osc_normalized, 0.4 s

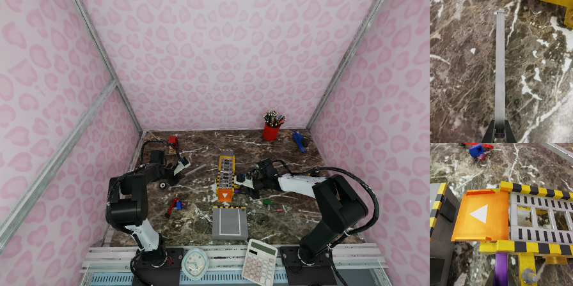R 266 -53 59, 4 76 -65, 100 -7 -2, 12. L 364 239 52, 36 -53 -77, -86 -52 -5, 10. Camera -122 59 876, 65 1 -76, -1 -100 -2

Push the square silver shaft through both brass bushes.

[0.000, 0.000, 0.000, 0.000, 0.000, 0.000, 0.79, 0.040, -0.025, 0.005, -0.002, 0.006, -0.426, 1.00]
